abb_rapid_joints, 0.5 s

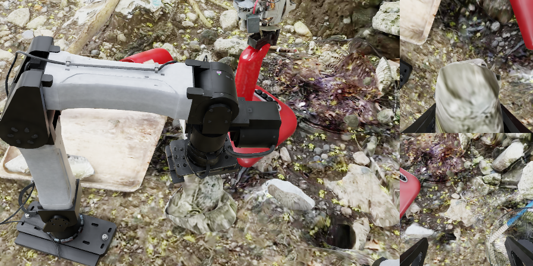R joints -12 76 97 -83 -7 -12, 278 -343 293, 48 2 -88, 1 -100 -1, 95. L joints -71 95 85 -85 -9 -102, 117 49 150, 11 14 -98, 51 -85 -6, 70. Camera -262 -64 779, 59 17 -79, 28 -96 0
T_ROB_R: MoveAbsJ [-12.2,76.3,97.2,-83.0,-6.6,-11.7], vmax, fine, tool0;
T_ROB_R: g_MoveTo 94.6;
T_ROB_L: MoveAbsJ [-70.6,95.5,85.4,-85.1,-8.8,-102.0], vmax, fine, tool0;
T_ROB_L: g_MoveTo 70.0;

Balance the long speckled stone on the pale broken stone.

T_ROB_L: MoveAbsJ [-70.6,97.5,83.2,-83.8,-8.2,-101.9], vmax, fine, tool0;
T_ROB_L: g_MoveTo 28.9;
